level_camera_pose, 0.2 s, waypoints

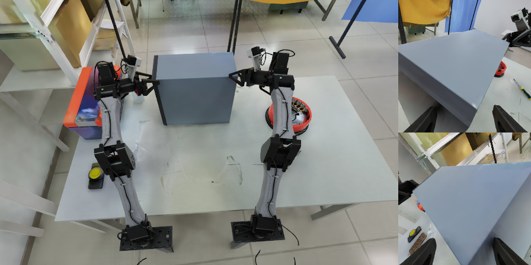R 149 610 683, -81 29 51, 58 47 66, 68. L -202 617 662, 84 20 51, 54 -25 -80, 68. Camera 956, -1 84 54, 100 1 0
R537652421419529551558547566068 L450654416584520551554475420068

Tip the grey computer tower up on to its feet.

R530654419414526544551551570067 L457655414591513539541475412066
